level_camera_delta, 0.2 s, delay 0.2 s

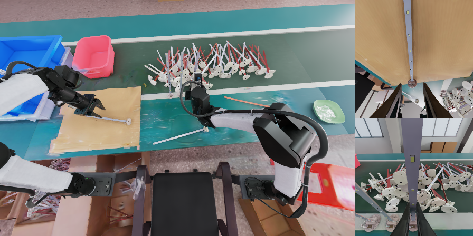R 78 508 402, -8 22 97, 100 1 8, 10. L -384 524 240, 26 97 -3, 17 -1 98, 38. Camera 610, -1 93 37, 100 1 0

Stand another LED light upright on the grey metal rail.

R500500500500500500490 L498503498500500501501
